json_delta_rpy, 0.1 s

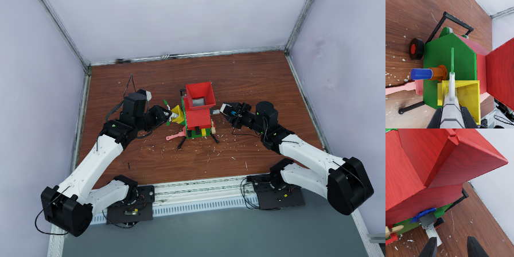R 269 -112 184, 70 66 -27, 68 -50 54, 29. L 247 118 212, 53 -59 -61, 3 -71 70, 16. Camera -199 45 936, 46 -2 -89, -9 -100 -2

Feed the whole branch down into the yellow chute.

{"left": {"position": {"x": -0.1, "y": -1.7, "z": -2.0}, "grip": 0.00}}
